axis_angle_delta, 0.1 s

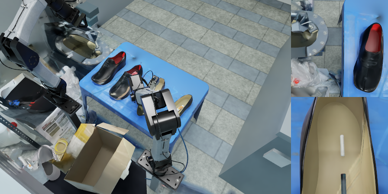R 279 -72 41, 63 2 -78, 2 -100 -1, 92. L 275 353 318, 49 -1 -87, 1 -100 2, 92. Camera -226 -368 943, 45 29 -84, 57 -82 2

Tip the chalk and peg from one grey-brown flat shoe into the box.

right position: 0.0 -0.1 -0.9; rotation: -0.80 -0.07 0.60 1.1
